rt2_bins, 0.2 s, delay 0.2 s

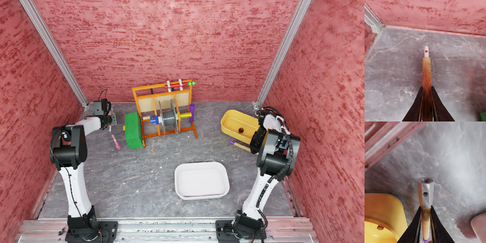R 348 -436 55, -5 1 -100, -87 50 5, 16. L 570 354 49, 67 12 -73, 17 -99 -1, 16. Camera -131 -60 883, 63 -1 -77, -1 -100 0

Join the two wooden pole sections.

0 128 128 128 128 128 128 255 129 128 130 128 128 128 249
